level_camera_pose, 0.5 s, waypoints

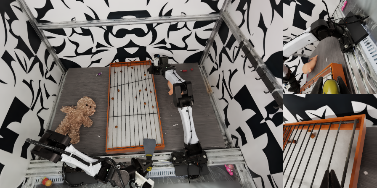R 47 899 836, -60 56 57, 79 50 34, 0. L 32 830 146, 88 30 38, -7 85 -52, 20. Camera 980, -1 83 56, 100 1 0
R512725459440556557579550534000 L508707287588530538493585448020

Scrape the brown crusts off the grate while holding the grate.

R513731458442561554581550530000 L506711316590531532489585449000
